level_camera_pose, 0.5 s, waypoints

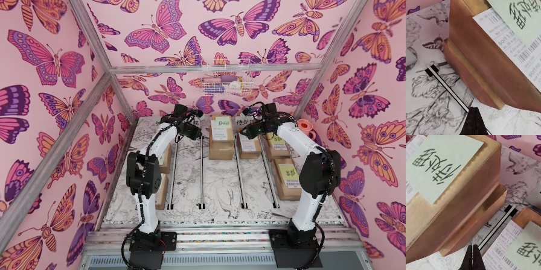R 200 702 572, -60 70 38, 70 24 67, 0. L -22 706 564, 60 73 33, 69 -26 -67, 0. Camera 887, -1 78 62, 100 1 0
R550676393440570538570524567000 L495677391560573533569474433000

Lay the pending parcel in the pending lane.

R551676393439570537569525568000 L496675393562571535567475430000
